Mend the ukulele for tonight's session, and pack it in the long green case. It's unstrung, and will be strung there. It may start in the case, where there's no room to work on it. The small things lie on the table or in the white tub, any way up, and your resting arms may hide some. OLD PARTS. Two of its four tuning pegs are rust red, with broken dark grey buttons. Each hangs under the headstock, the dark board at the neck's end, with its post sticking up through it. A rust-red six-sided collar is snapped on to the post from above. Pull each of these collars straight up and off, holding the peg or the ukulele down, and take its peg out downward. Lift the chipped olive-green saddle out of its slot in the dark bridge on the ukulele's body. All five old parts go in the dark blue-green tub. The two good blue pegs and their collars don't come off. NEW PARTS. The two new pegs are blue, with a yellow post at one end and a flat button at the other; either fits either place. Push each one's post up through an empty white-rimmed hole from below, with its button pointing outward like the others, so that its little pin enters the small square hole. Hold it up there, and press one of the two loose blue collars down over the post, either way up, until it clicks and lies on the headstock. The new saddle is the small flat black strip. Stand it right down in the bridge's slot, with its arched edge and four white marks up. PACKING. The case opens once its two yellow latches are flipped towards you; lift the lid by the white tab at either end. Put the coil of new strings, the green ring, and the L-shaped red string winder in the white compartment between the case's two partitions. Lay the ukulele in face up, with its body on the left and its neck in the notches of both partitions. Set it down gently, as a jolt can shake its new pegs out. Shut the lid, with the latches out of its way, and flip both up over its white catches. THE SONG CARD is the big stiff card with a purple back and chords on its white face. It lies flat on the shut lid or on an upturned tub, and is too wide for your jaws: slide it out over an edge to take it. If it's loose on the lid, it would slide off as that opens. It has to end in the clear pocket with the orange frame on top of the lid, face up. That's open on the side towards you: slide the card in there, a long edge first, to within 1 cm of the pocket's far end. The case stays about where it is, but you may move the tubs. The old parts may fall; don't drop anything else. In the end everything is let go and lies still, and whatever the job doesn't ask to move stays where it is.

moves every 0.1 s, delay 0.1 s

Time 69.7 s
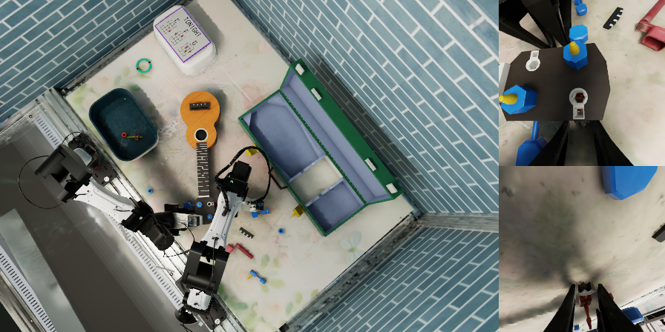C583 R478817252484597479495478403029 L451814244565575508501511401033

L503498500501499497500
L503498500501499497500
L503498500
L503498500
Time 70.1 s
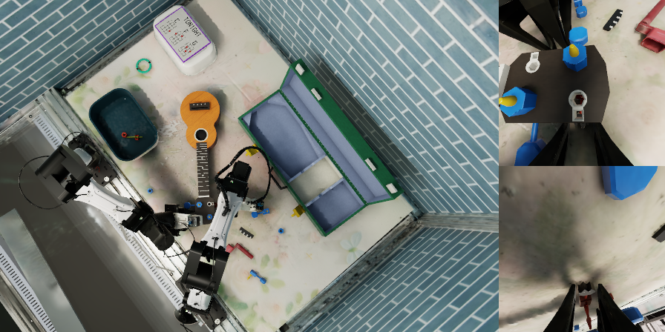C583 R478817252484597479495478403029 L451814244566575508501511401033

L502498500
L501498500
L500498499
hold
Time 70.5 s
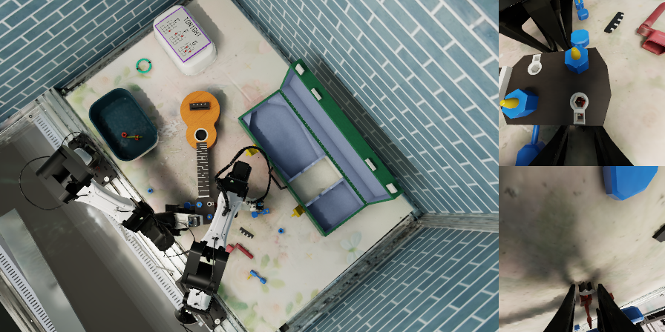C583 R478817252484597480495479402029 L452814244567574510502511401033

hold
hold
hold
hold
